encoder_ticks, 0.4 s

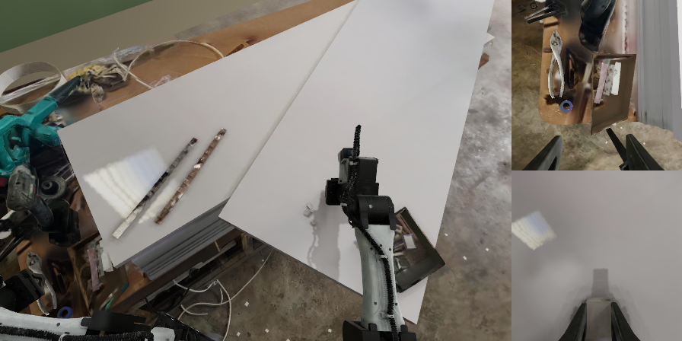R joints 23 134 147 -64 -2 -1, 532 0 240, 55 27 -79, 42 -91 -1, 22. L joints 108 92 100 -81 25 43, -34 565 273, 33 38 -86, 86 -50 11, 59. Camera 97 52 970, 46 21 -86, 42 -91 0
2312,3576,3715,1316,2029,2035,22,3276,3094,3187,1123,2336,2533,59

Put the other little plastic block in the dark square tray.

2314,3578,3713,1314,2033,2035,18,3276,3094,3187,1123,2336,2533,59
